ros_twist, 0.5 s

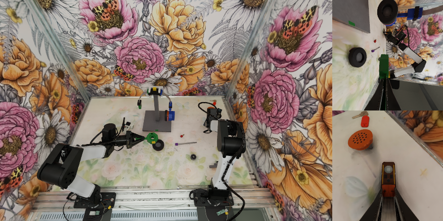R 456 -402 14, 53 -38 -76, -57 -82 1, 24. L 283 76 134, 19 -96 -20, 0 -20 98, 7. Camera -140 -58 887, 64 -1 -77, -1 -100 0

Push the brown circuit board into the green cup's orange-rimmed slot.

right_twist: {linear: {x: -0.056, y: 0.092, z: 0.067}, angular: {x: 0.03, y: 0.43, z: 0.88}}
right_gripper: {position: 0.000}
left_twist: {linear: {x: 0.000, y: 0.000, z: 0.000}, angular: {x: 0.00, y: 0.00, z: 0.00}}
left_gripper: {position: 0.000}
